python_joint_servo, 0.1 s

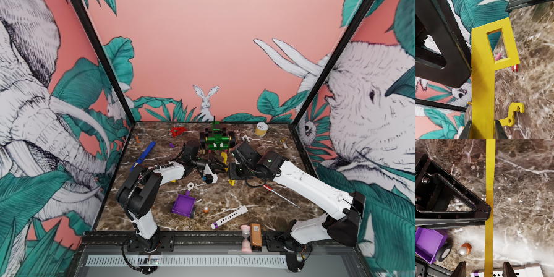R joints 49 83 79 -58 3 44, 235 -47 207, 34 32 -88, 13 -95 -30, 32. L joints -28 100 52 20 66 91, 280 -22 171, -12 -98 -18, -40 21 -89, 18. Camera -118 71 880, 63 -2 -77, 0 -100 2
right.servo_j([0.860, 1.440, 1.376, -1.018, 0.054, 0.765])
right.gripper.move(0.032)
left.servo_j([-0.495, 1.738, 0.914, 0.349, 1.147, 1.587])
left.gripper.move(0.018)

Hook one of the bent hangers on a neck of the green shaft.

right.servo_j([0.853, 1.458, 1.326, -0.960, 0.055, 0.756])
left.gripper.move(0.000)
